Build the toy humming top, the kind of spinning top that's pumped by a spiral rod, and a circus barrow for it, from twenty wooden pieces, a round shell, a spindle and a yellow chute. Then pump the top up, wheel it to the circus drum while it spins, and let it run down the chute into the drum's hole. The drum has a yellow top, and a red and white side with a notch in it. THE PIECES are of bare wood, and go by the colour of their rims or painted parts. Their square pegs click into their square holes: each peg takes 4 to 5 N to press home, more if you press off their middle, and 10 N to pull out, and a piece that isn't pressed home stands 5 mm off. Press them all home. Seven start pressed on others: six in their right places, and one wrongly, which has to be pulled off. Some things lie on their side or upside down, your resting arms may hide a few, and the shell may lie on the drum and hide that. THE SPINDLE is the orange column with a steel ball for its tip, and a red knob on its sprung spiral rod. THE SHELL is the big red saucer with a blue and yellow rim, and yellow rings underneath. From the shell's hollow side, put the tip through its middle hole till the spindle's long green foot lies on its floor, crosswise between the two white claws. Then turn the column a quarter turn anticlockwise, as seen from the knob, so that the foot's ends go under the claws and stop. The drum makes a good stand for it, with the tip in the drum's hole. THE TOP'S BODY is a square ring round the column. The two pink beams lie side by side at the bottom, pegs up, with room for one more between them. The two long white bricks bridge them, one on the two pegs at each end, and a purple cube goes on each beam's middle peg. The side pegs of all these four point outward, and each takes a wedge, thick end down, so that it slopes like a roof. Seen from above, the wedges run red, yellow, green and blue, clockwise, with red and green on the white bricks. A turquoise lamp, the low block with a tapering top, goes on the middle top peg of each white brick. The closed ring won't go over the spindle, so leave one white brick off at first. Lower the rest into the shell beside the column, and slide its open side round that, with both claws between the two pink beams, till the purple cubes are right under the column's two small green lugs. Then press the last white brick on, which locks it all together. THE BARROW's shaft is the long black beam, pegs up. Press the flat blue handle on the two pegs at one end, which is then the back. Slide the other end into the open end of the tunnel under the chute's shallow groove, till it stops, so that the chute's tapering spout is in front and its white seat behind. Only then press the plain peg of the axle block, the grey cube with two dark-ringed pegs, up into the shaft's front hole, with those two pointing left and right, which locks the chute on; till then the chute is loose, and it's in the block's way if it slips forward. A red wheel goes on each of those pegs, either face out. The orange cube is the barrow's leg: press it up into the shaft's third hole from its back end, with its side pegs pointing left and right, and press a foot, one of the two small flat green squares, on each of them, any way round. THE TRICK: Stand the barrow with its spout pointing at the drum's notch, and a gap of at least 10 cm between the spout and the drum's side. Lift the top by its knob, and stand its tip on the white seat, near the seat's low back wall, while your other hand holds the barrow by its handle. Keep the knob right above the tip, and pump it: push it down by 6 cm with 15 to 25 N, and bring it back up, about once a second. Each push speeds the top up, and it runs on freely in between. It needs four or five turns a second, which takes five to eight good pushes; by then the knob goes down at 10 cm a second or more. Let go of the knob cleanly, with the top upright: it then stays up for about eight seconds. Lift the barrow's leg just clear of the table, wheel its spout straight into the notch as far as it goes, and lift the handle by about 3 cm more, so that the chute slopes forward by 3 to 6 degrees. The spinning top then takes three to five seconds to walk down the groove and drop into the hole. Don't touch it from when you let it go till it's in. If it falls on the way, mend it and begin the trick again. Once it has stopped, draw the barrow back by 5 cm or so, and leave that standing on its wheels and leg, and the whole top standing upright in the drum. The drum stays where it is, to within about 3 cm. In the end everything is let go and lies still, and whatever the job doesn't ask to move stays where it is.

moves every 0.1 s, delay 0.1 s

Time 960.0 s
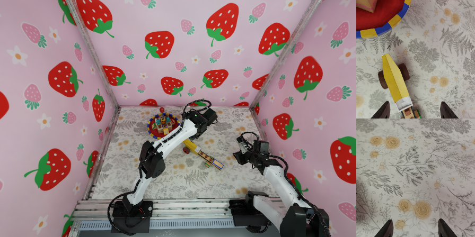C551 R588703346477576561589492544049 L522678370497586551584475548056

R460512461499471509500 L480461531527513513500
R459511460500471509500 L476462531527511514500
R468509470499478508500 L482471527521507510500
R469508472500480508500 L478472528520505510500
